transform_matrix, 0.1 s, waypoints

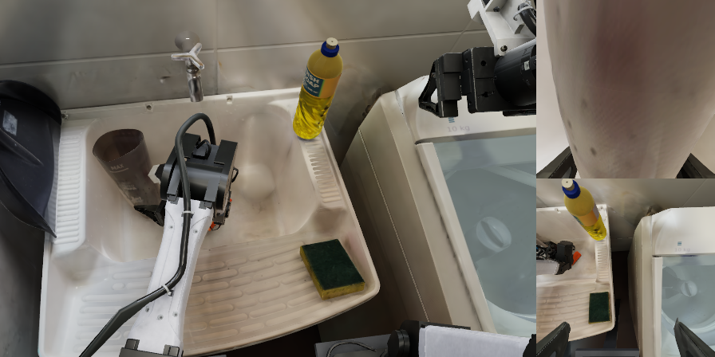R 273 -224 567, 48 -1 -88, 1 -100 2, 92. L 448 229 56, 36 91 -19, 92 -38 -7, 79. Camera -18 92 902, 49 -16 -86, -13 -99 11
right matrix: 0.876 0.014 0.483 0.273 0.024 -1.000 -0.014 -0.224 0.482 0.024 -0.876 0.567; gripper: 0.092
left matrix: 0.141 0.921 0.364 0.448 0.149 -0.383 0.912 0.229 0.979 -0.075 -0.191 0.056; gripper: 0.079

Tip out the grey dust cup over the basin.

right matrix: 0.875 0.014 0.483 0.273 0.024 -1.000 -0.014 -0.224 0.483 0.024 -0.875 0.567
left matrix: 0.138 0.929 0.344 0.444 0.134 -0.361 0.923 0.237 0.981 -0.081 -0.175 0.057; gripper: 0.060
